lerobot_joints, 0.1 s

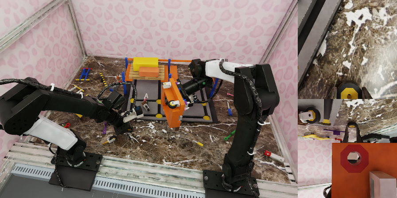R joints 22 106 78 -57 -61 91, 262 -34 156, -31 82 -49, -93 -37 -3, 31. L joints -36 69 23 -13 11 21, 182 127 21, 24 -43 -87, -87 -50 1, 31. Camera -278 -32 746, 67 10 -74, 15 -99 0
{"right_j1.pos": 22.3, "right_j2.pos": 106.2, "right_j3.pos": 77.7, "right_j4.pos": -56.9, "right_j5.pos": -60.6, "right_j6.pos": 91.2, "right_grip.pos": 32, "left_j1.pos": -36.0, "left_j2.pos": 69.1, "left_j3.pos": 22.8, "left_j4.pos": -13.3, "left_j5.pos": 11.1, "left_j6.pos": 20.8, "left_grip.pos": 32}

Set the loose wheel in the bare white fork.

{"right_j1.pos": 22.3, "right_j2.pos": 106.2, "right_j3.pos": 77.7, "right_j4.pos": -56.9, "right_j5.pos": -60.6, "right_j6.pos": 91.2, "right_grip.pos": 0, "left_j1.pos": -36.7, "left_j2.pos": 64.5, "left_j3.pos": 30.7, "left_j4.pos": -24.8, "left_j5.pos": 11.0, "left_j6.pos": 20.9, "left_grip.pos": 0}
